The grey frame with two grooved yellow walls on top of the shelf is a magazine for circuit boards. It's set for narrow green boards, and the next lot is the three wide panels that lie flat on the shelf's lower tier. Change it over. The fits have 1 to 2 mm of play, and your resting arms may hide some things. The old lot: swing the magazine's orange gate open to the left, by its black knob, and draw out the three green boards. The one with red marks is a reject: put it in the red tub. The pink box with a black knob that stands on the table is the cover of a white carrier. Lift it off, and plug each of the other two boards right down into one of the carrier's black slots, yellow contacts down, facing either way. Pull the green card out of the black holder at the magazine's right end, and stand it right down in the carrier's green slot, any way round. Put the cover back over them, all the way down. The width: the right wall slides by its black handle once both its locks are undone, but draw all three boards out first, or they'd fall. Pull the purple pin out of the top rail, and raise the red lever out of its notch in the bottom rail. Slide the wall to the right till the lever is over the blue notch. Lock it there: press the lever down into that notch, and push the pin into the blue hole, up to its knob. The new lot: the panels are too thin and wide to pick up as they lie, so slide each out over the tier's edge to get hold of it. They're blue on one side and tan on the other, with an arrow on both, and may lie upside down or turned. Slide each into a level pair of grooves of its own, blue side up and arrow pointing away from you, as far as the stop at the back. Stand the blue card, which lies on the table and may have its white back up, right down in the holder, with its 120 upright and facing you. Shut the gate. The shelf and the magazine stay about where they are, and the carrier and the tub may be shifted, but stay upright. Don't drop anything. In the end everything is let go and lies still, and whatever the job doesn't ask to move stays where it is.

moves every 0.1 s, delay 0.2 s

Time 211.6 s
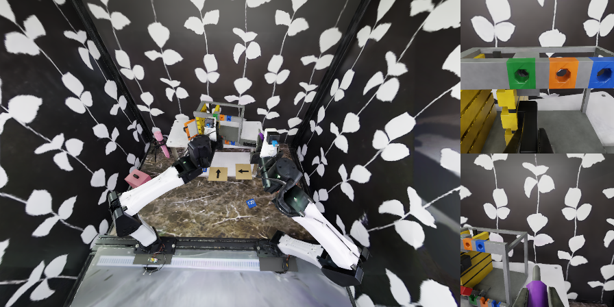C550 R530593352493487599600500507018 L487611382520500598598500480012

L521502497
L520502498
L518502498
L515502498
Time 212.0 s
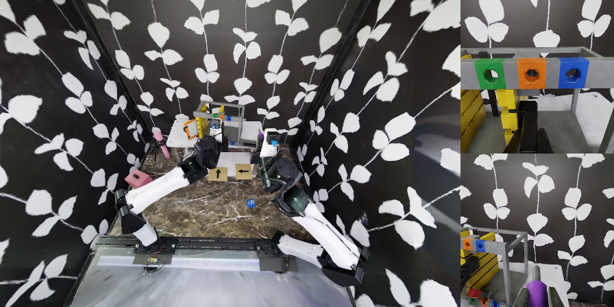C550 R530593352493487599600500507018 L493611381519500598598500481012

L511502499
L510502499
L512502499
L514502499
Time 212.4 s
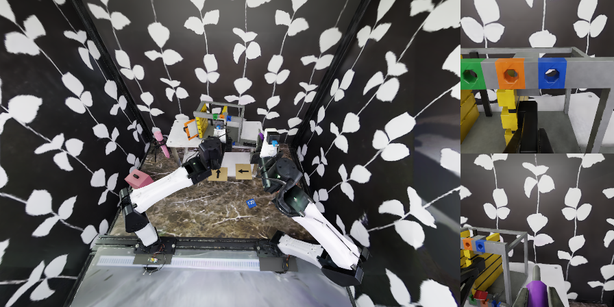C550 R530593352493487599600500507018 L496611381519500598598500481012

L513502499
L509502500
L506502500
L505502500
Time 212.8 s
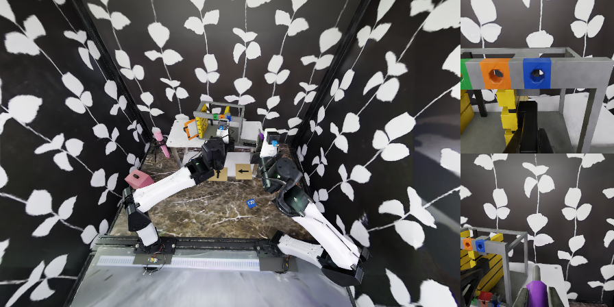C550 R530593352493487599600500507018 L499611380519500598598500481012

L505502500
L505502500
L504502500
L502502500
L501502500
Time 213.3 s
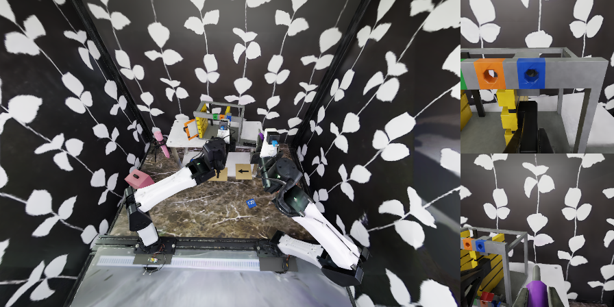C550 R530593352493487599600500507018 L500611380519500598598500481012

L501502500
L501502500
L501502500
L501502501
L501502501
L501502501
L501502500
L501502500
hold
L501502501499500500533
L500502501499500500533
L500501500499500501525
L496493497
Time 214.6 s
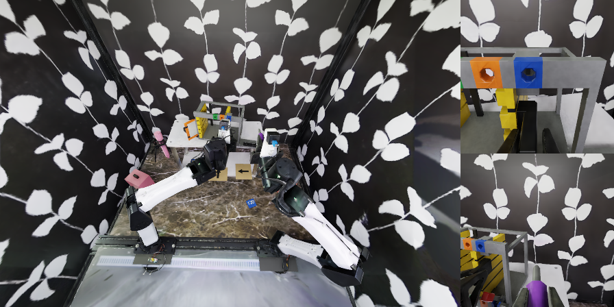C550 R530593352493487599600500507018 L501612380519500598598499481031

L493489495
L493489496
L492489489
L491489482
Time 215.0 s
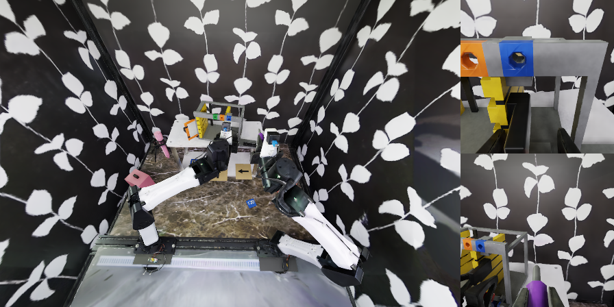C550 R530593352493487599600500507018 L502614381519502598598500481044

L491490477
L494497474
L496505476
L497509478
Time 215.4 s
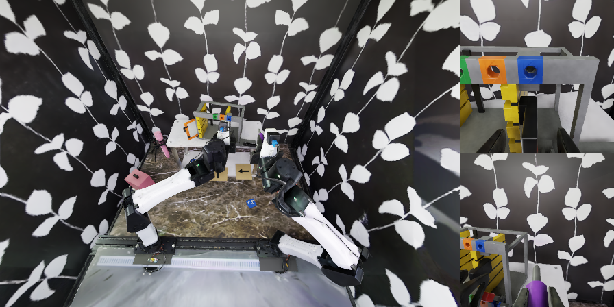C550 R530593352493487599600500507018 L499610376520500598598498480044

L501516479501498500488
L504518480502498498488
L505519482502498497493
L504515485502498497500
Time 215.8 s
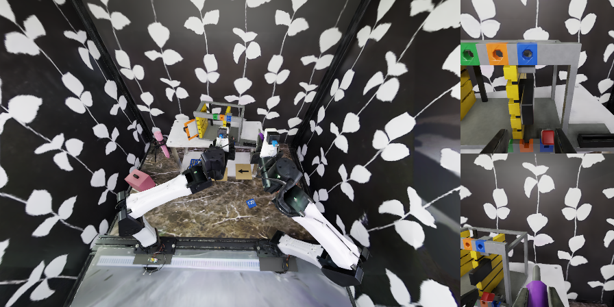C550 R530593352493487599600500507018 L499613369521501598598499479036

L500507490502497497500
L499503497502498498500
L499502502
L500506505
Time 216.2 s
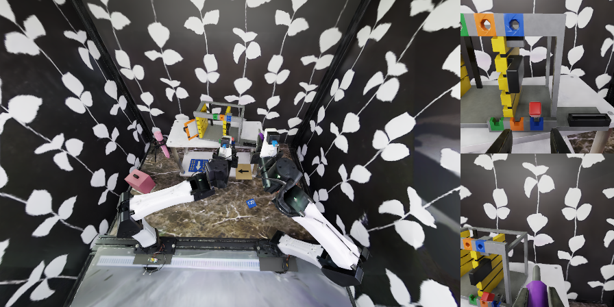C550 R530593352493487599600500507018 L502618365520500598598498480032

L502509506500500502500
L505512507499500504500
L505515509499500505500
L506516510499500505500
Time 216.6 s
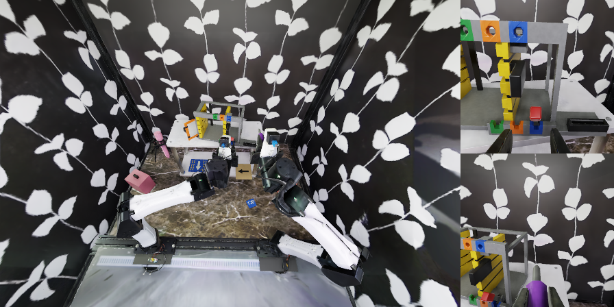C550 R530593352493487599600500507018 L501617365519499598598496481032

L507515509499501505500
L507513507499501504500
L506511505499501504500
L506510504499501504500
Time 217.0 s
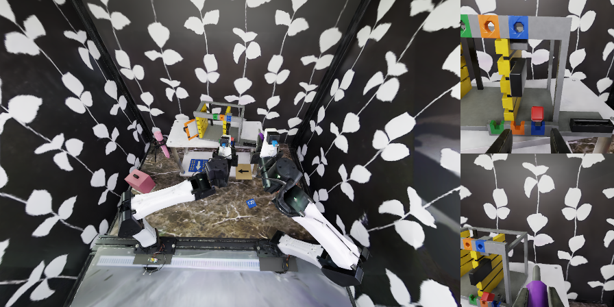C550 R530593352493487599600500507018 L501618366519499598598497481032

L505510504499501504500
L505510504499501504500
L505510504499500503500
L503507503
L502504501
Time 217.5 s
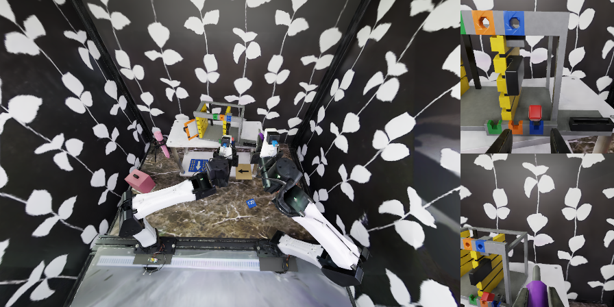C550 R530593352493487599600500507018 L502620367519500598598498481032

hold
L499498500
hold
L499498500
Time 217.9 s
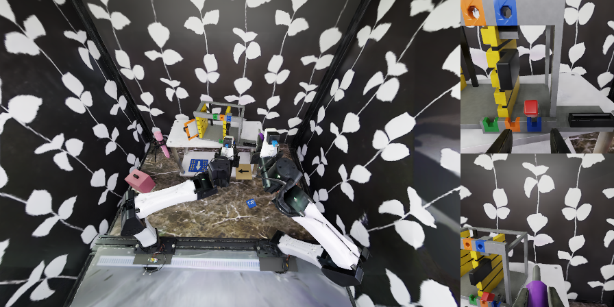C550 R530593352493487599600500507018 L503621367519501598598500481032

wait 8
L501499508
L502499515
L503500519
L506504517
L508505511500503502500
L508504508500503502500
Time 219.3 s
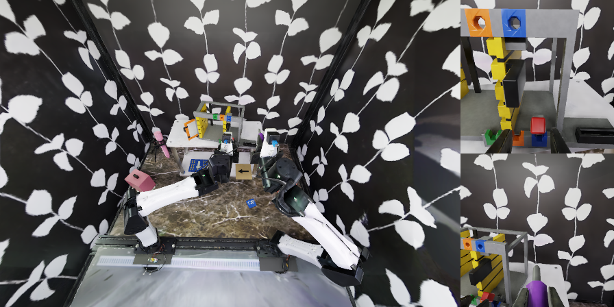C550 R530593352493487599600500507018 L502619372517500599599498483032

L507503507500503501500
L506502508
L506503509
L506503509
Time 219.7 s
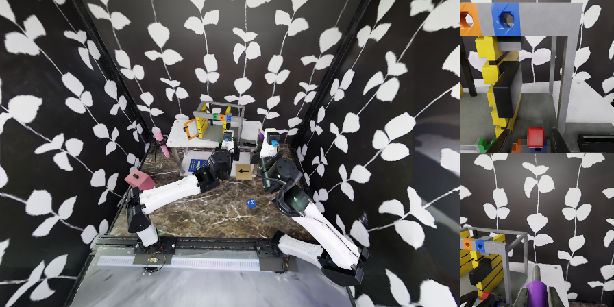C550 R530593352493487599600500507018 L503620375518500598598499482032

L506504507
L506504504499502501495
L505504501499502501495
L505504500499502501495
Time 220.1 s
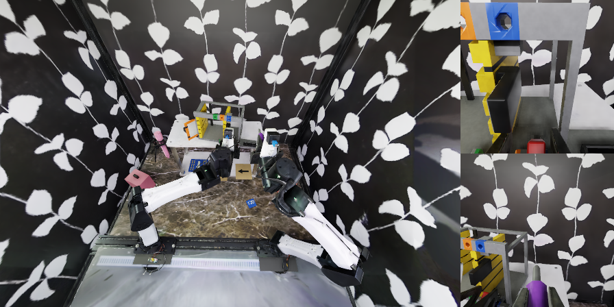C550 R530593352493487599600500507018 L504620378518500598598499482031

L504504500500501501495
L504504500
L504503500
L504503500
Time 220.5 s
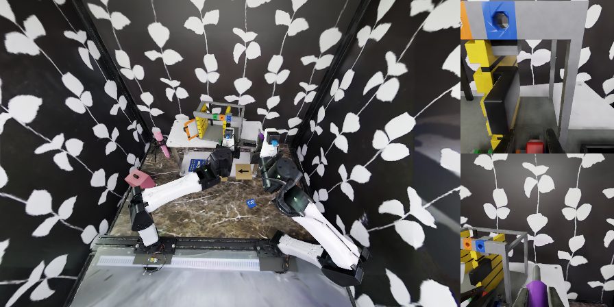C550 R530593352493487599600500507018 L504620378518500598598499482024

L502501500
hold
hold
hold
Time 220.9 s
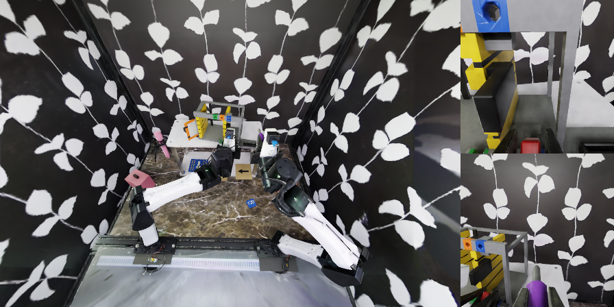C550 R530593352493487599600500507018 L505621378519501598598500481023

L500500499500500500495
L500500499500500500495
L500501499500500500495
L500501500500500500495
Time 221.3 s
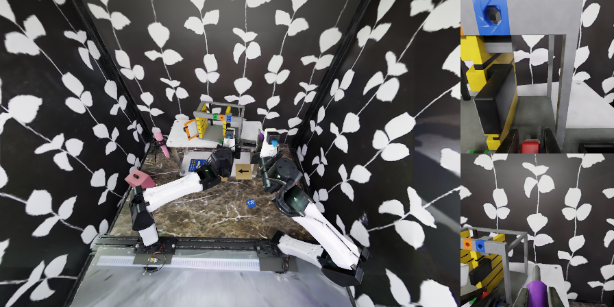C550 R530593352493487599600500507018 L505620378519500598598500481020

L499501500500500500495
L500501500499500500495
L499501500499500500495
L499501500499500500495
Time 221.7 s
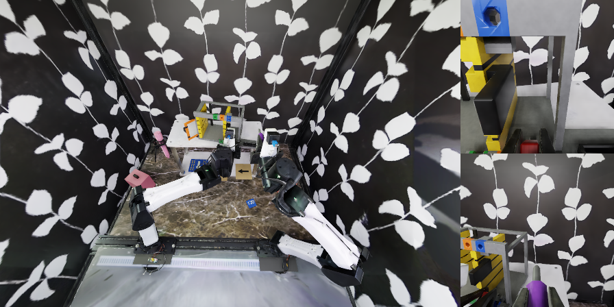C550 R530593352493487599600500507018 L505620378519500598598500481014

L499501500499500500495
L500503497499500500509
L500505494
L500507492
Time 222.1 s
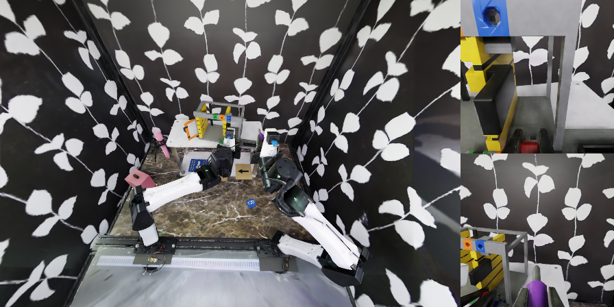C550 R530593352493487599600500507018 L505620378519500598598500481014

L499509491
L499511490
L499512489
L499512489
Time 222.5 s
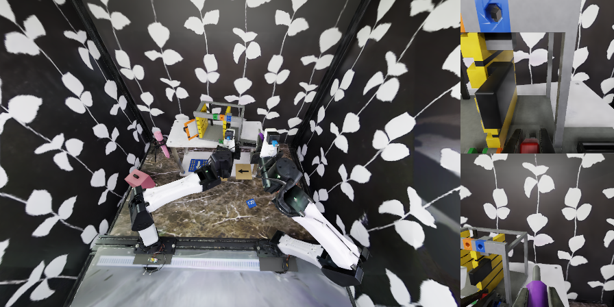C550 R530593352493487599600500507018 L505621377519499598598499481014

L499512490
L499512491
L498512492
L498512493
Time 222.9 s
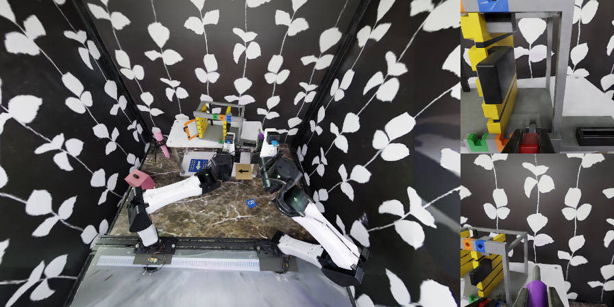C550 R530593352493487599600500507018 L505624375519500598598500481014

L499512493
L499511494
L499512495
L499513496
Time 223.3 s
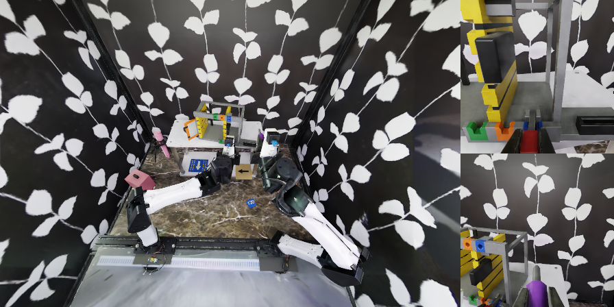C550 R530593352493487599600500507018 L505627374519500598598499481014

L499514497
L499511497
L499512497
L499513498
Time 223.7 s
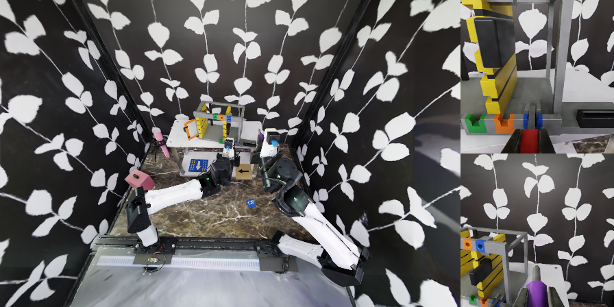C550 R530593352493487599600500507018 L505630374519499598598499481014

L499514498
L499511498
L499509498
L499509498498500503500
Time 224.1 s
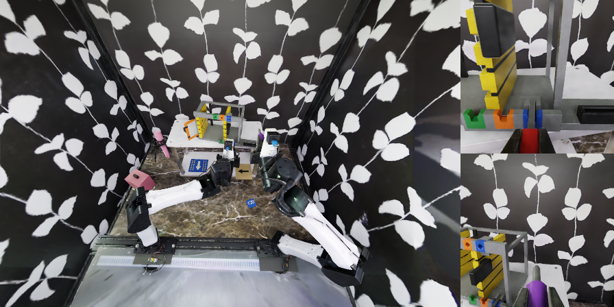C550 R530593352493487599600500507018 L505631374519498598598498481014

L499509498498500503500
L499509498498500502500
L499508498498500503500
L499506498
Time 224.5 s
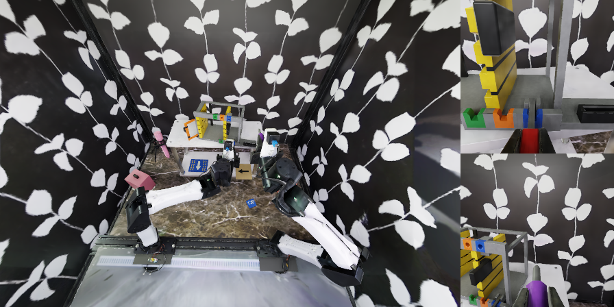C550 R530593352493487599600500507018 L505631374519499598598498481014

L499506498
L500506498
L500506499
L499506499
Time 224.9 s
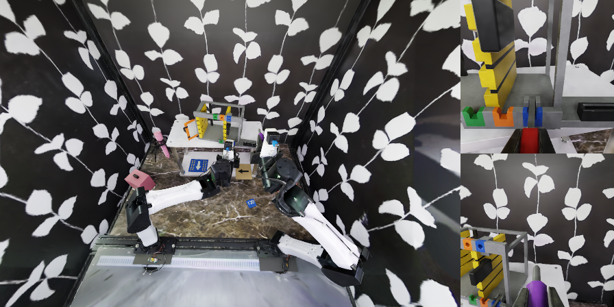C550 R530593352493487599600500507018 L505632374520499598598498480014

L500506499
L499505499
L500505499
L500505499
L500505499
L500505499
L500505499
L500505499
L500505499
L500505499
L500505499499499501518
L500505499499499501518
L500498500500499499511
L500488501503500496500
L500486502503500495500
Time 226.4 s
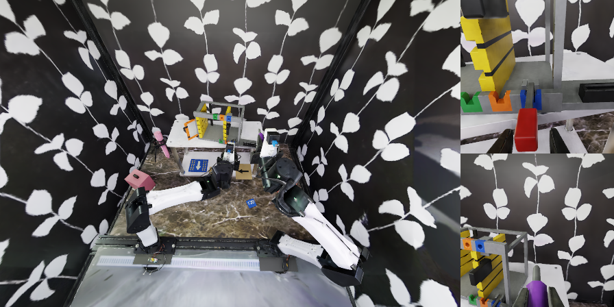C550 R530593352493487599600500507018 L504637373519503598598504480031

L500486502503500495500
L500487502503500495500
L500488502503500496500
L500492501502500497500
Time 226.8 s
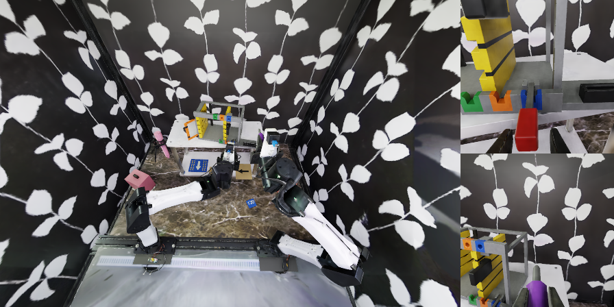C550 R530593352493487599600500507018 L504636373519503598598503481032

L501496501
L498500489
L496502478
L491512474498502508495
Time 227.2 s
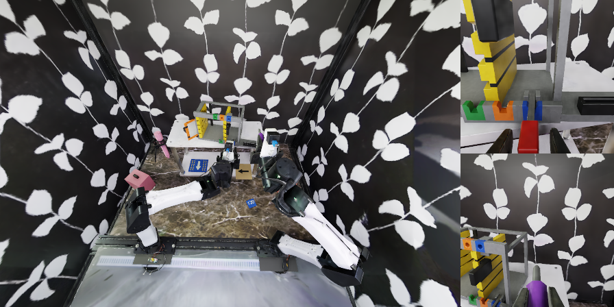C550 R530593352493487599600500507018 L504633373519500598598499481032

L485519474496504514495
L479525485495505520495
L477532493494506524495
R486501505501506502490 L479538498493506526495
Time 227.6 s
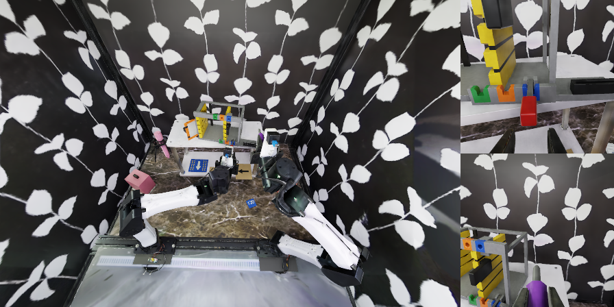C550 R530593352493487599600500507018 L502635366522502598598503478027

R473501509501511503490 L478542502493506527495
R471499509502512504490 L482536502494506523495
R468501513501516504490 L481535500494506523495
R474495511502519507490 L480533499494507523495
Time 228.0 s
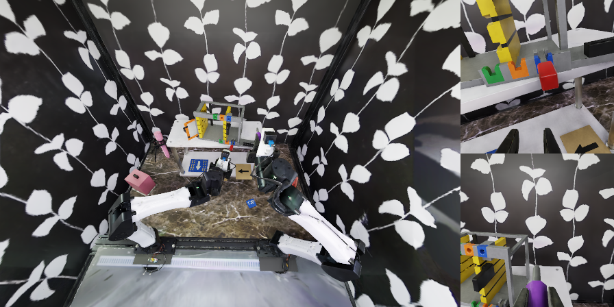C550 R525593353497486599600503503018 L496642366525510596594521474020

R485486504504517510490 L481530499495506520495
R485487503504513507490 L478532500494506522495
R482493504502509503490 L476536500494506524495
R485495502501505501490 L480531499494505520495
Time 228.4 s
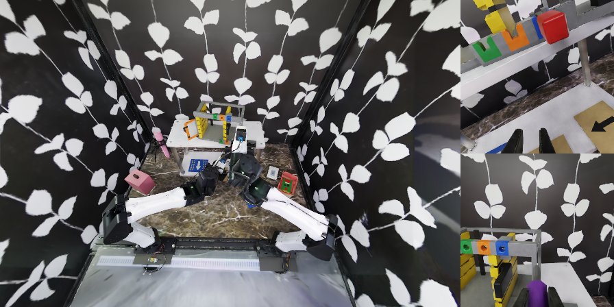C550 R511597359511486598599502489018 L491649367527518595588536468013

R477500504500503498490 L479533498494505521495
R471503505499502497490 L478534498494506522495
R475501504 L480530498495505519500
R479502512500502497490 L477532498494505521500
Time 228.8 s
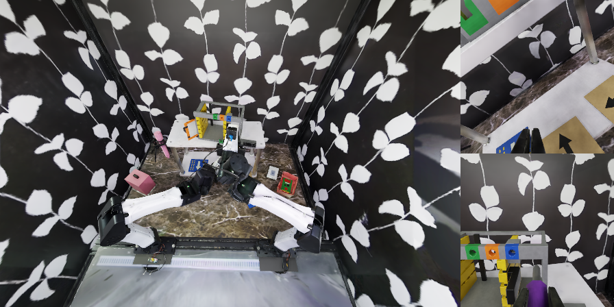C550 R505597361517486598599503483018 L486656368527526593579549463001

R486500518500503498490 L476533498494506522500
R492496515 L471539499493506525500
R496498509 L468541499493506527509
R499499503 L470542499492507528500
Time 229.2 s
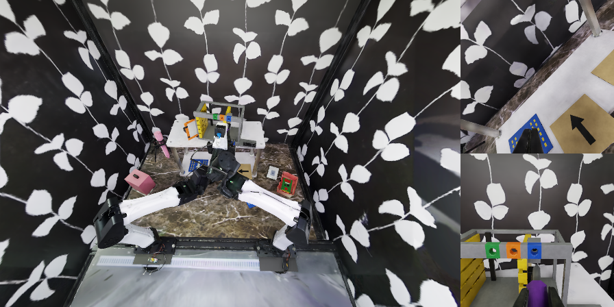C550 R497598365518486597598501482018 L480663370525534591568561459000

R499498502 L470541498492507528500
R499498502 L470540498493508527500
R499498502 L469540497493508527500
R499499502 L469540497492508527500
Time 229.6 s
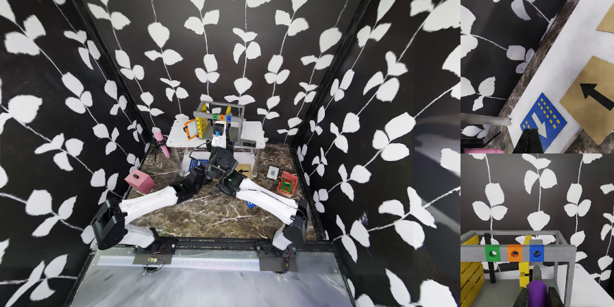C550 R497598366519486597598501481018 L471673372519543588549573453000

R498501502 L469538498493507527500
R497502501 L471537498493507526500
R497502501 L474537497493506524500
R498501501 L478535497493506521500
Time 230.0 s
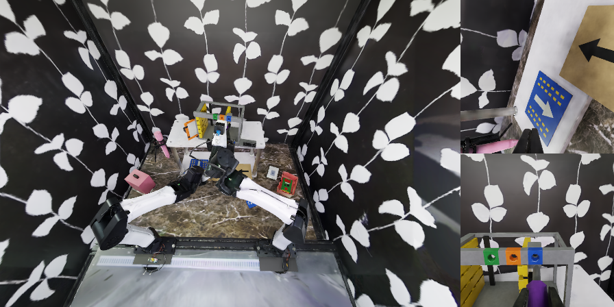C550 R497597366520486597598502481018 L462681373512551585528581448000

L481532496493504518500
L484528496493503514500
L486525496494502511500
L486524495494502510500
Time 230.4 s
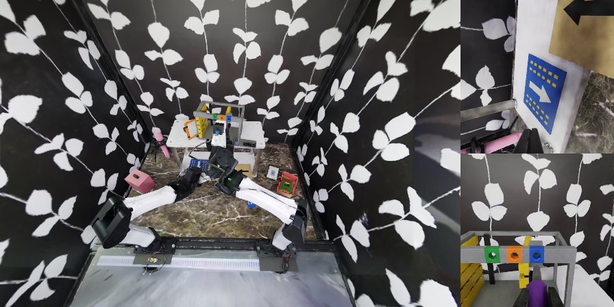C550 R497597366519486597598501480018 L457688374506555583512582445000

L486524494494501509500
L487523494494501508500
L488523494494501508500
L488522494495501507500
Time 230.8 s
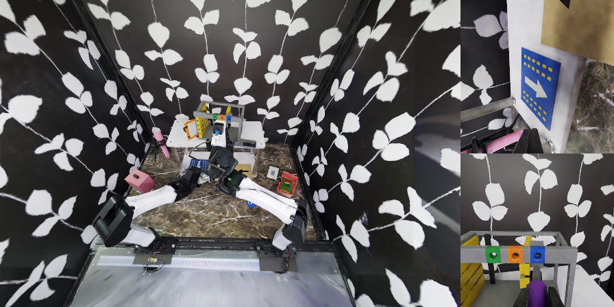C550 R497597366519486597598500481018 L455690375504557582505582443000

L490520494495500506500
L492518494496500504500
L493515495496500503500
L493514495496500503500
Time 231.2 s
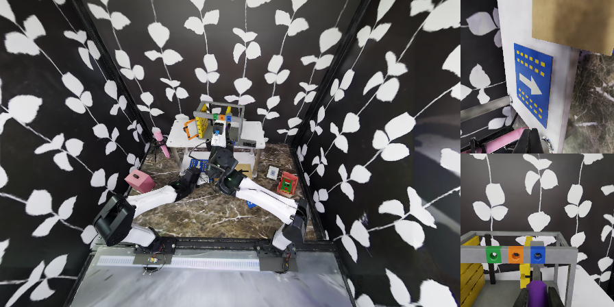C550 R496597366519486597598500481018 L453693374502558581502581442000

L493514495496500503500
L494514495496500503500
L495512495497500503500
L497509496
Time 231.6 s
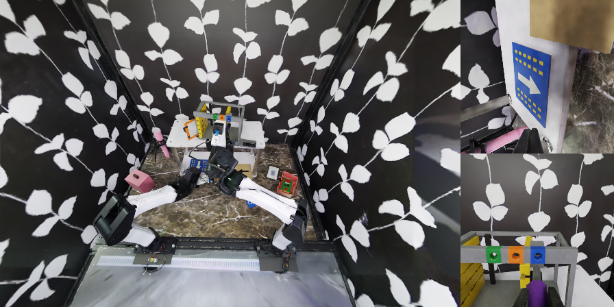C550 R496597366519486597598500481018 L453694374501559581501581441000

L498504498
hold
hold
hold
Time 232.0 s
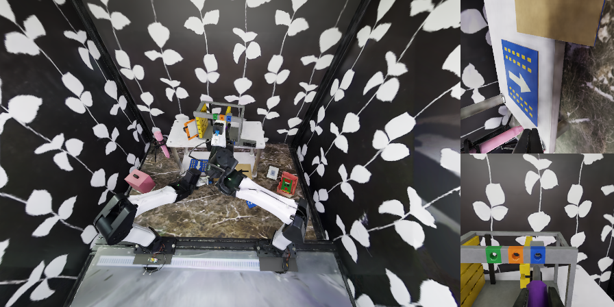C550 R496597366519486597598500481018 L452696373500561580499580440000

R501500504 L501503514497501500500
R503500509 L502506529494503500500
R502500511 L504504533494503499500
R501501512 L507498537495504498500
R498502512 L507496537496504498500
R498503511 L506497535496503499500
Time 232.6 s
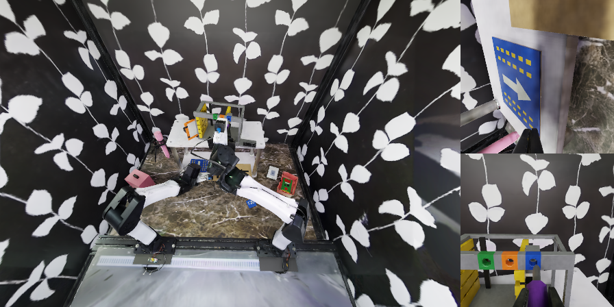C550 R498597369520486597598500480018 L450700381499565576498576435000

R498503508 L504498536496502499500
R498503506 L504499537496502499500
R498502505 L504497537497502499500
R498502503 L503497538
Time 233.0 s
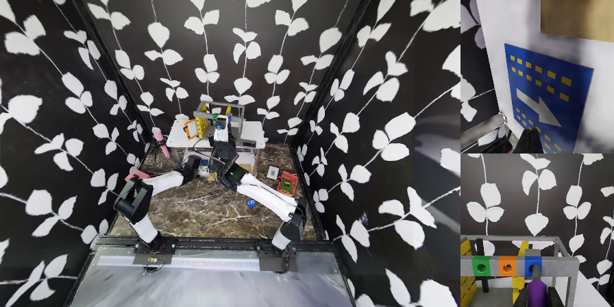C550 R499597372520486597598499480018 L451700393500568573499573432000

R498502502 L503497539499501500500
R498502502 L504497532
R498502502 L502501532501501499500
R498502502 L501504532501500499500
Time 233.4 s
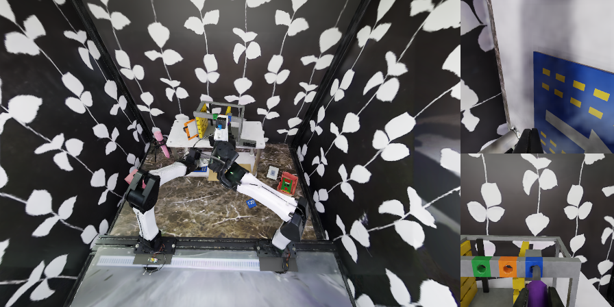C550 R499597372519486597598499480018 L451700406499569572499572431000

R498502502 L502510526
R498502502 L503514516
R498502502 L505514504
R498502502 L506511501502502499500
